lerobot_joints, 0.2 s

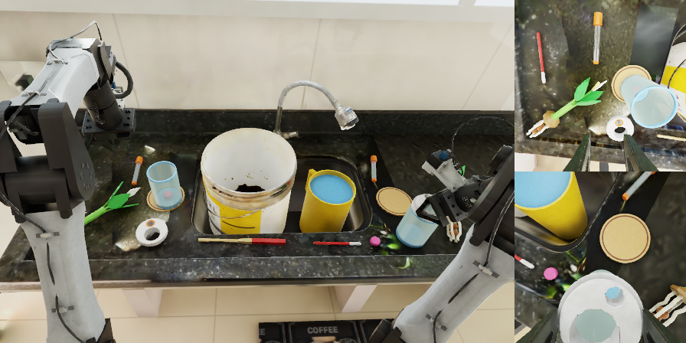R joints -46 110 77 -48 -29 -70, 325 -448 127, 45 24 -86, 45 -89 -1, 76. L joints 7 125 121 -76 0 0, 456 284 203, 17 2 -99, 12 -99 0, 32. Camera -120 6 702, 70 -6 -71, -4 -100 4
{"right_j1.pos": -45.9, "right_j2.pos": 109.6, "right_j3.pos": 76.6, "right_j4.pos": -47.7, "right_j5.pos": -28.9, "right_j6.pos": -69.8, "right_grip.pos": 82, "left_j1.pos": 7.0, "left_j2.pos": 124.5, "left_j3.pos": 120.7, "left_j4.pos": -76.4, "left_j5.pos": 0.1, "left_j6.pos": 0.1, "left_grip.pos": 35}

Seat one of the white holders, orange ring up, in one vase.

{"right_j1.pos": -45.6, "right_j2.pos": 108.6, "right_j3.pos": 78.7, "right_j4.pos": -50.7, "right_j5.pos": -29.0, "right_j6.pos": -69.4, "right_grip.pos": 75, "left_j1.pos": 6.8, "left_j2.pos": 125.2, "left_j3.pos": 122.2, "left_j4.pos": -78.4, "left_j5.pos": 1.8, "left_j6.pos": -2.1, "left_grip.pos": 39}
